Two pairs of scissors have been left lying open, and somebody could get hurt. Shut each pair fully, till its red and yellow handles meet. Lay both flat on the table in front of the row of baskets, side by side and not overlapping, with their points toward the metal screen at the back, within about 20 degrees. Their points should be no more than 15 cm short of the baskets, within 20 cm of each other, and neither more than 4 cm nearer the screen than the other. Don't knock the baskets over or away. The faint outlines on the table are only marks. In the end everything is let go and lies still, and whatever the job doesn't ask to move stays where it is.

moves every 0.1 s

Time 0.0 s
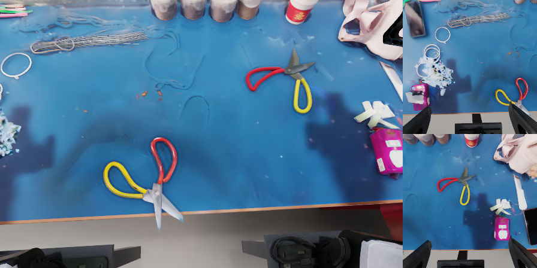C568 R572564310498589546600501504092 L421565300499590544600499504092

R497504506498501500500 L514506496498507500500
R494508513497502500500 L527512493495514500500
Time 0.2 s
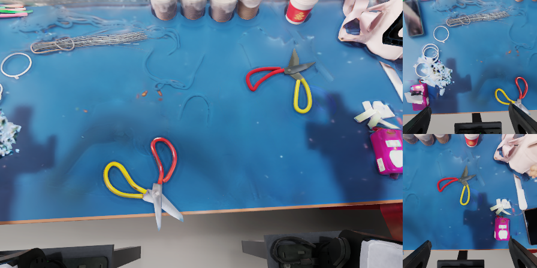C568 R572565310497590544600501504092 L423567300501591542600499501092

R494509513497502500500 L528511492496514500500
R493508516497503500500 L530509491497517501500
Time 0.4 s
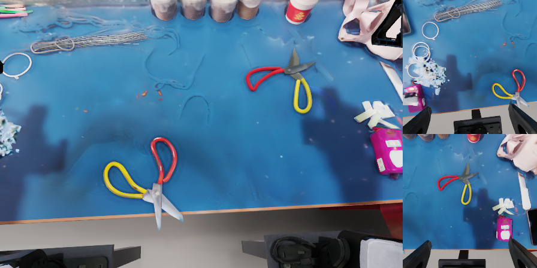C568 R570567312497591541600502504092 L428570299504592538600499493092

R492507519497504500500 L534510489496519502500
R494505517498504500500 L527506490498516502500
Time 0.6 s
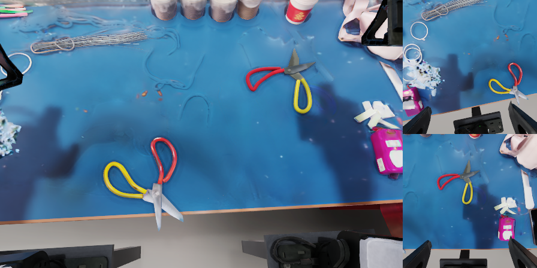C568 R569570314497593537600502503092 L433572298507594534599498483092

R494503519500505499500 L527508490497517502500
R493500521501505499500 L530510488497520503500
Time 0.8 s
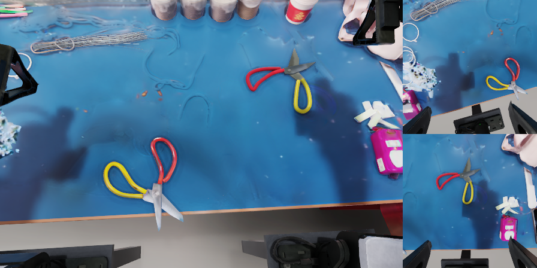C568 R568572316498594534600502502092 L438574296510594531597498475092

R491502525500505499500 L535514487496524503500
R491505527499506500500 L534515487495525504500
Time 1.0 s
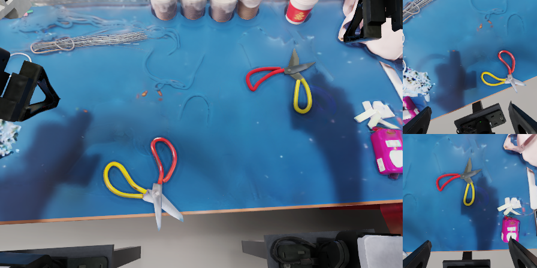C568 R566575319499595531600501501092 L444577294512596526593498462092

R491506527499506500500 L532515488496525504500
R491505526499506500500 L531516489496525505500
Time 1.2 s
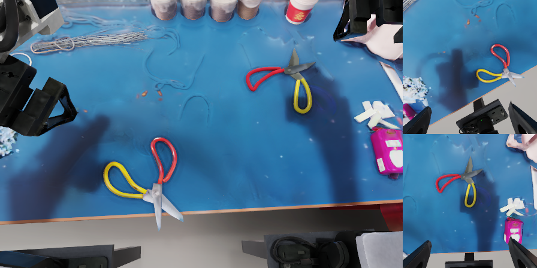C568 R565578322499596528600501499092 L450579292514597522587498450092

R490505526499506500500 L529519490495525505500
R490507526498506500500 L528519493496525506500
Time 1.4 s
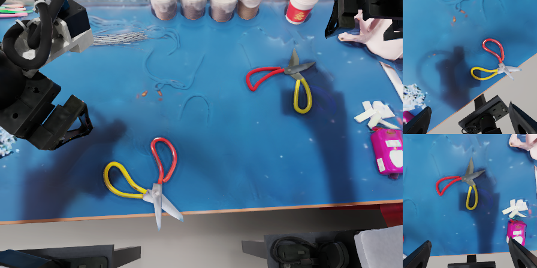C568 R563580326500597525600501497092 L455583290515598516579498439092

R490508525498507500500 L526520494496525506500
R490509523497507500500 L524519495498526506500
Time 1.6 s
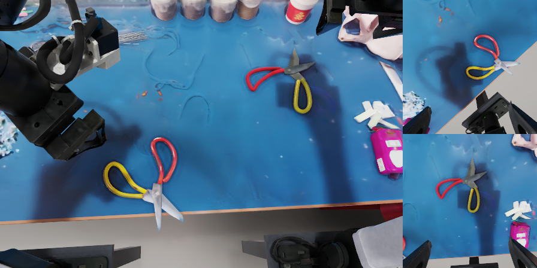C568 R562582329500597523600501495092 L459585288515598512573497432092

R490510522497507500500 L522520496498526506500
R490511522497506500500 L521519497499527507500
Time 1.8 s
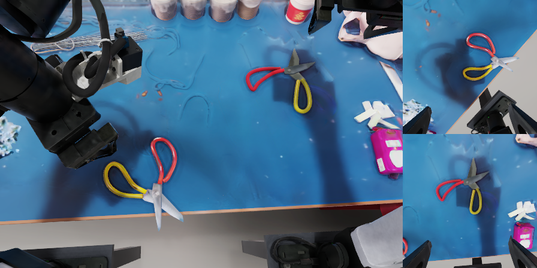C568 R560586332500598518600501492092 L463589287513599507561497421092

R490512521497506500500 L519520497499527507500
R491513520497506500500 L517520497499527507500
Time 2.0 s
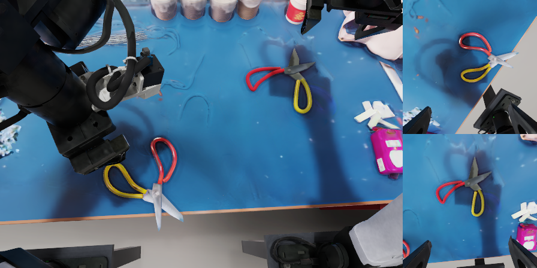C568 R559589335501599515599501490092 L467593286510599503549498413092

R491514519497507500500 L515520497500527506500
R491515519496507501500 L514520498500527506500
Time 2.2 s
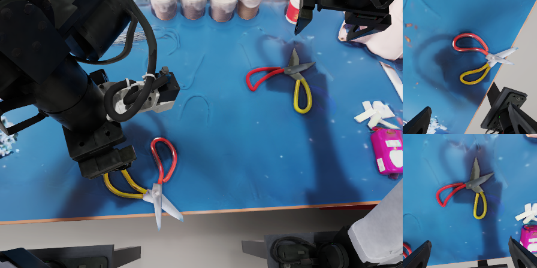C568 R558593338501599511599501487092 L469596285508600501537498407092

R491516518496507501500 L511520498500528506500
R491518517496507501500 L510520499501528506500
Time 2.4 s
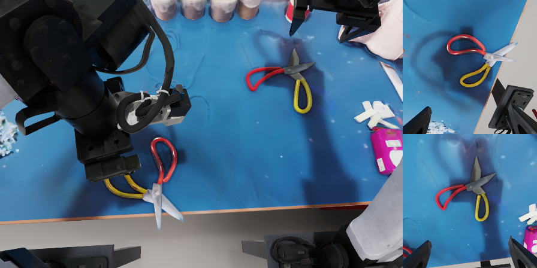C568 R557597340501600507599500484092 L471599284506600499525498403092

R491519515497507501500 L508520499501529506500
R491519514497507502500 L507520499502529506500
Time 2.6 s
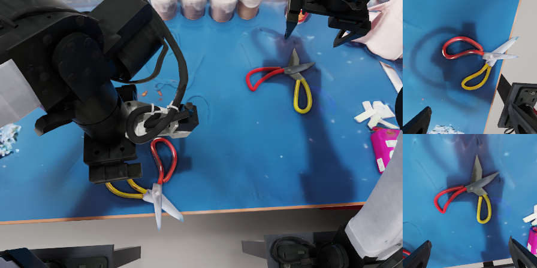C568 R556601341501600503598499481092 L473603284503600499511498401092

R492520511497507502500 L504521500502529505500
R492521510498507502500 L502521500502529505500
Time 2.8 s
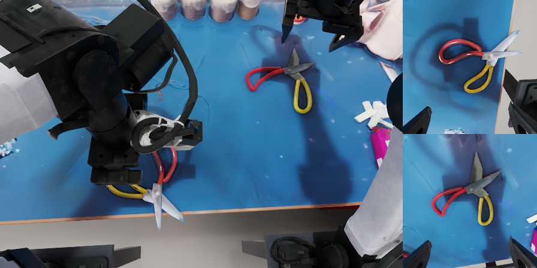C568 R556605342502600500598498478092 L473606283501600499498499400092

R493522507500507502500 L500521500501530504500
R494526504500507502500 L500521500501531502500
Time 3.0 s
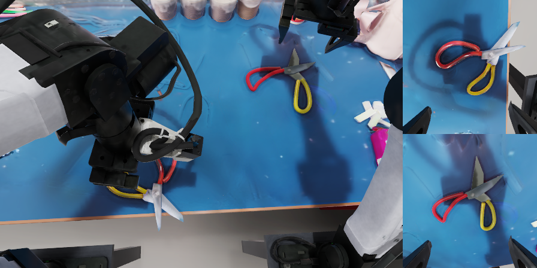C568 R556609344501600501597499475092 L473610283500600499484499401092

R495529497498507502500 L500521500501531501500
R495527497499508501500 L500520499501531501500
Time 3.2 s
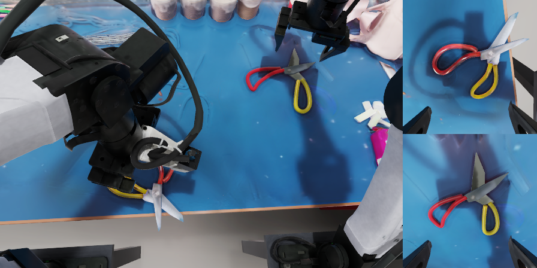C568 R556614343501600499596499473092 L473614283500600500470500405092

R495524497500508501500 L499520499501531501500
R496522498501507501500 L499520499500531501500
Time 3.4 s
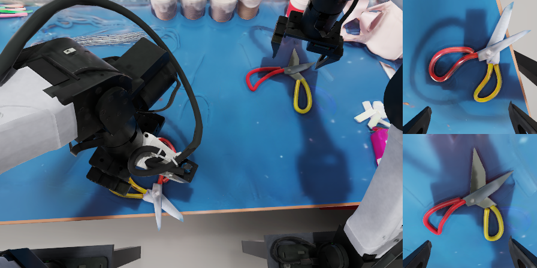C568 R556620343501600499595498469092 L473617283500600500457500410092

R495518498501506501500 L499520499500531501500
R495515498501506501500 L500520499500531501500
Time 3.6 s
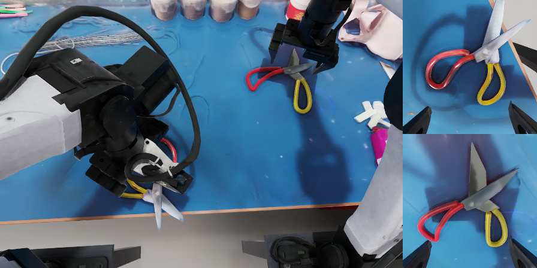C568 R556624342501600498594498467092 L473620283500600500444500417092

R495511499502505501500 L499519499500529501500
R495508500502505501500 L499517499500526501500
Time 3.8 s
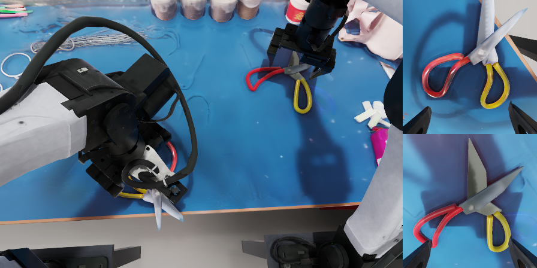C568 R556626342501600498594498465092 L472623282500600500436500423092

R495505500502504501500 L500514500500523500500
R495500502502503501500 L500509500500516500500
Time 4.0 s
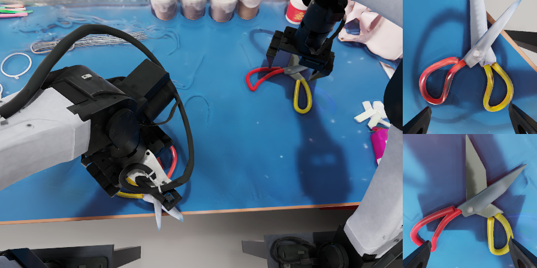C568 R556628341501600498593498463092 L472625282499600500426500432092

R495500501502502501500 L500508500500514500500
R495500502502502501500 L500509500501513500500
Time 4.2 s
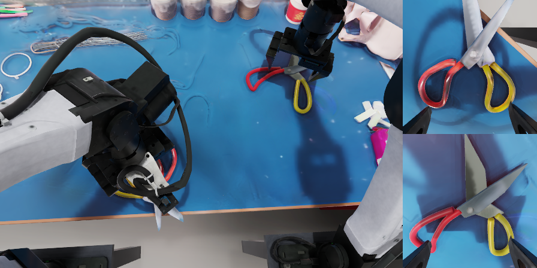C568 R556629341501600498593498463092 L472626282500600500423500437092

R495501502502502501500 L500510500500513500500
R495501502502502501500 L500510500500513500500
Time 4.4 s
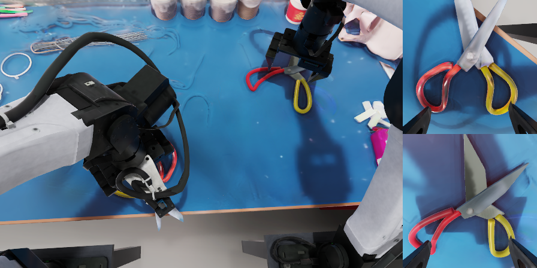C568 R556629341501600498592498462092 L472628282500600500419500441092

R495502501502502501500 L500509501500513500500
R495500501 L500506500500509500500
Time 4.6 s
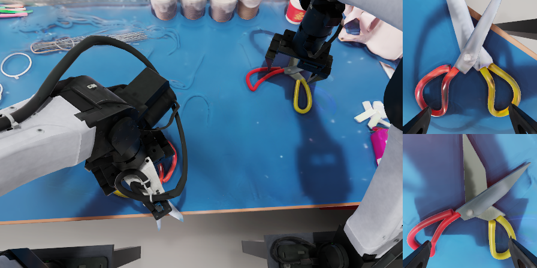C568 R556630341501600498592498461092 L472629282500600500416500446092

R495498502 L501504500500506500500
R495496503 L501502501500504500500
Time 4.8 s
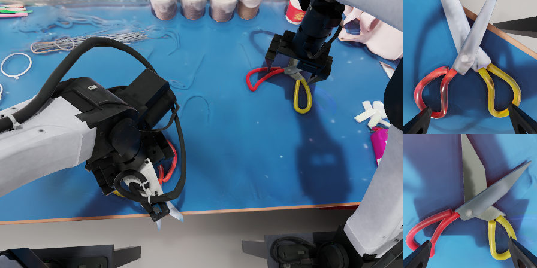C568 R556630341501600498592498461092 L472629282500600500415500448092

R495496503 L501502501
R495497503 L501501501
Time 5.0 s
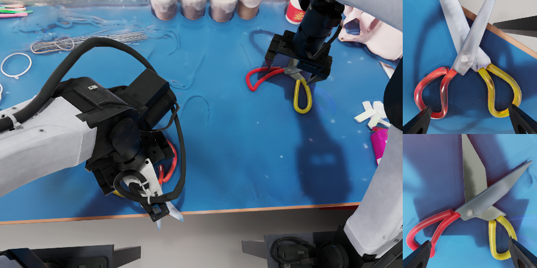C568 R556630341501600498592498461092 L472630282500600500414500449092

R496497502 L501501501
R497496501 L501501502
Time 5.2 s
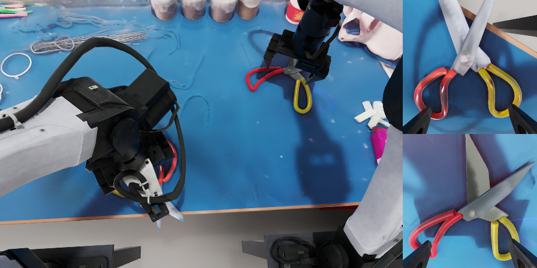C568 R555630341501600499592499461092 L472630282500600500414500449092

R498497500
R499497501
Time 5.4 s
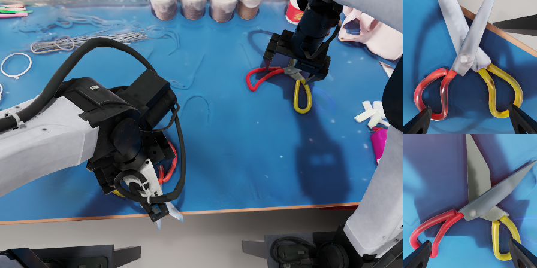C568 R555630341501600499592499460092 L472630282499600500414499450092

R500497501
R500497501
R500497501
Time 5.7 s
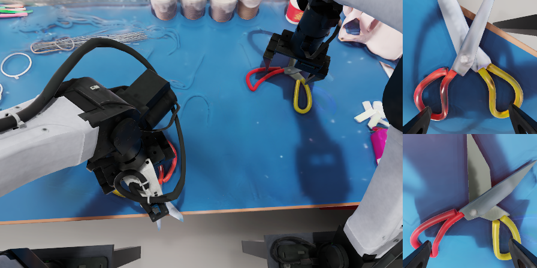C568 R555630341501600499592499460092 L472630282500600500413500450092

R500497501
hold
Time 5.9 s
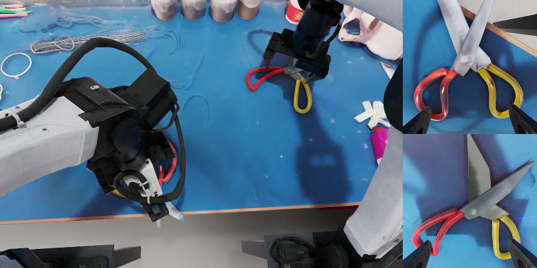C568 R555630341501600500592499460092 L472630282500600500413500450092

hold
hold
R499504499 L502504499
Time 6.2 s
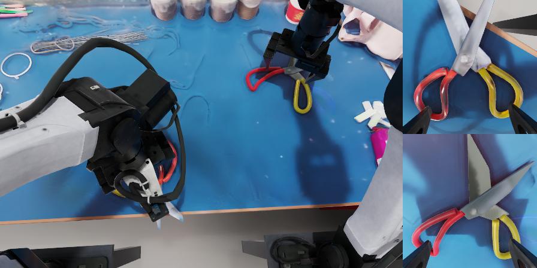C568 R555630342501600500592499460092 L472630282500600500413500450092

R497509498 L504509498
R497509497 L502509496
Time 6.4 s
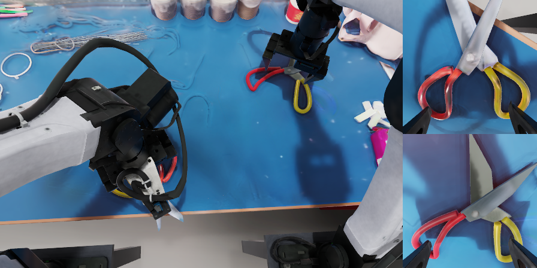C568 R554631341500600500592500461092 L473631283501600502413501450092

R498509497 L499511493
R500509498 L499510494
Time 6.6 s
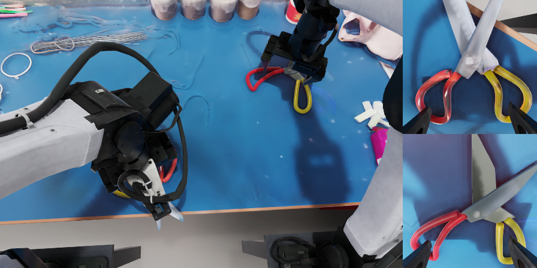C568 R554632341500600501592500461092 L473632283501600501413501450092

R500510498 L499511494
R500511498 L499511494
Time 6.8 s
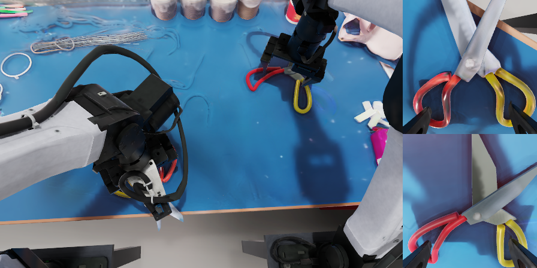C568 R554633341500600501592500461092 L473634283501600501413501451092

R500512499 L499511495
R500514498 L499511495
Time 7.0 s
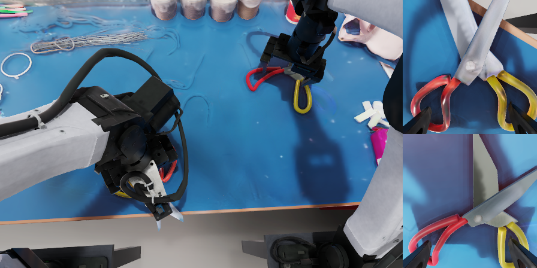C568 R554633342500600502592501461092 L473635283501600501413501451092

R500513497 L498508494
R501511496 L498505494
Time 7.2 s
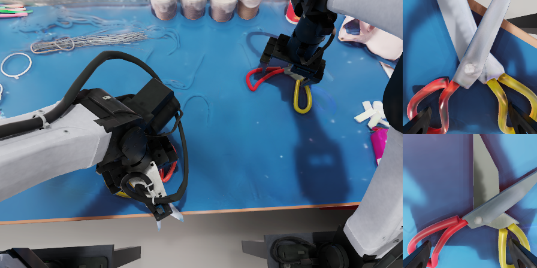C568 R554634342500600502592501461092 L473636283500600501413501451092

R501510497 L499503495
R500510497 L499503495
R500510497 L499503495
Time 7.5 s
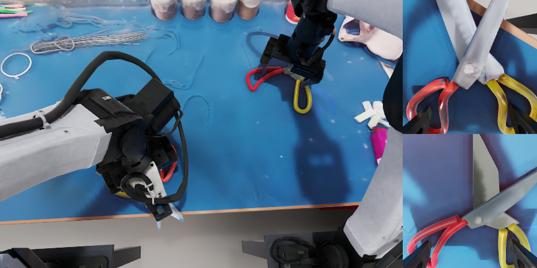C568 R554634342500600502592501461092 L473636283500600501413501451092

R500510497 L499503495
R500510497 L499502496
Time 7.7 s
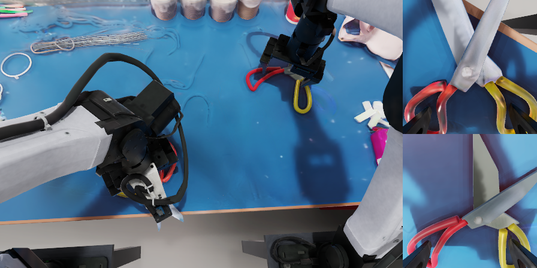C568 R554634342500600502592501461092 L473637282500600501413500450092

R500509497 L499501498
R500509497 L500501498
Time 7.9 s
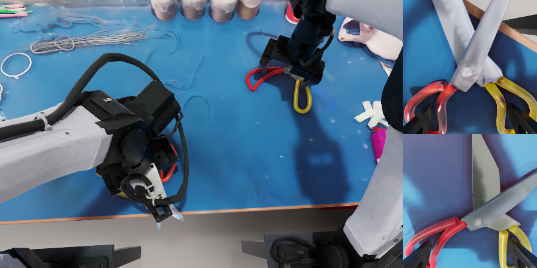C568 R554635342500600501592500460092 L473637282500600501413500450092

R500506498 L500501498
R500503499 L500501498
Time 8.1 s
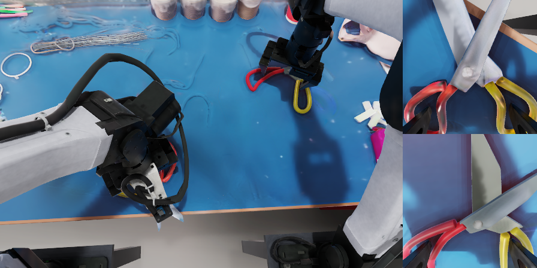C568 R554636341500600500592500460092 L473637282500600501413500450092

L500501498
L500501498
L500501498
hold
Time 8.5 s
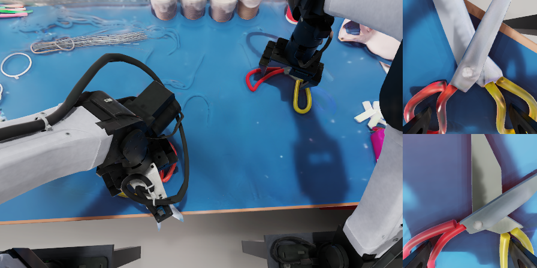C568 R554636341500600500592500460092 L473637282500600501414500450092

hold
hold
hold
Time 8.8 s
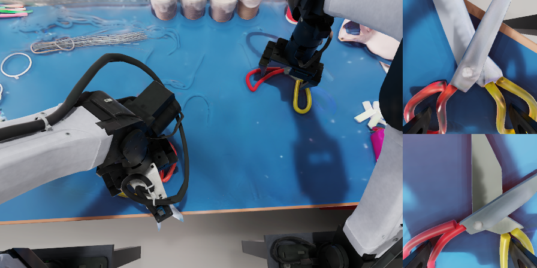C568 R554636341500600500592500460092 L473637282500600501414500450092

R500500500500499500460 L500501498499499500460
R500500500500499500460 L500501498499499500460
